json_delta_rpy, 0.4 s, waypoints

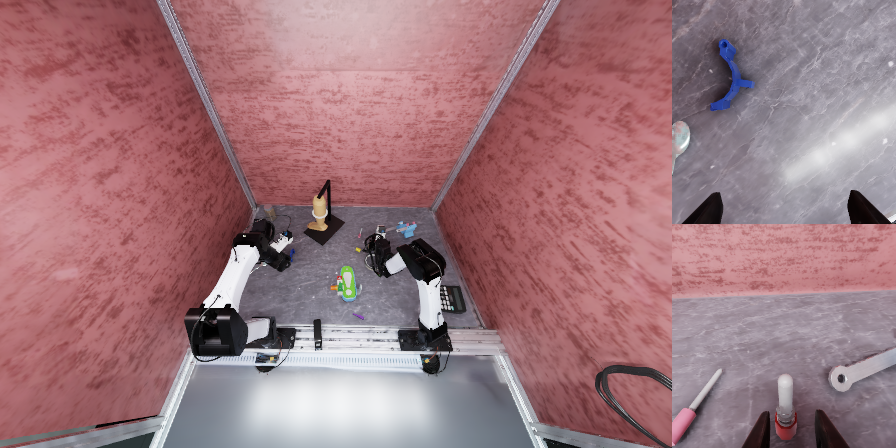R 484 -173 53, 97 -5 -25, -5 -100 1, 27. L 256 279 167, 26 -18 -95, -51 -86 2, 74. Camera -130 52 873, 64 0 -77, 1 -100 1

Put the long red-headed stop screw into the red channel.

{"right": {"position": {"x": 14.8, "y": 0.9, "z": -2.0}, "rotation": {"roll": 0.3, "pitch": 0.5, "yaw": -0.1}, "grip": 0.30}, "left": {"position": {"x": 0.3, "y": 0.0, "z": 0.0}, "rotation": {"roll": 0.0, "pitch": -0.2, "yaw": -0.1}, "grip": 0.80}}
